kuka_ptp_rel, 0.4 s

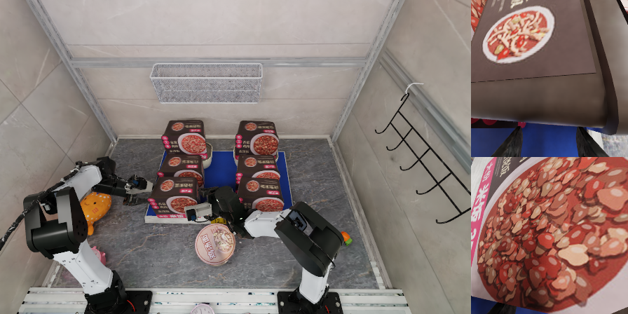R joints 47 103 47 32 -4 -68, 325 61 118, 58 72 -39, 54 1 84, 59. L joints 14 105 73 -62 53 114, 334 249 120, 14 -78 -61, -97 1 -24, 49. Camera -110 -73 875, 64 1 -77, 1 -100 0

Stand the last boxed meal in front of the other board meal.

R: PTP_REL {A1 -0.12, A2 1.11, A3 -0.63, A4 0.99, A5 1.36, A6 0.27}
R: GRIP(57.8)
L: PTP_REL {A1 0.96, A2 0.47, A3 -0.35, A4 1.54, A5 -2.57, A6 0.34}
L: GRIP(48.7)
